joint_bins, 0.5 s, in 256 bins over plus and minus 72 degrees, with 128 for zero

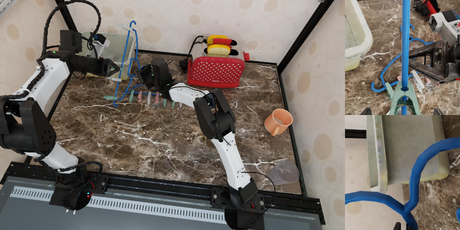R joints 42 138 103 15 -14 80, 481 169 129, 53 79 -32, -12 -31 -94, 6. L joints 5 90 76 -37 33 10, 414 243 219, 57 -51 -64, -42 -85 31, 55. Camera -148 -47 837, 51 3 -86, 11 -99 3

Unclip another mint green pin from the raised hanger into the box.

128 128 128 128 128 128 0 128 128 128 129 128 128 0
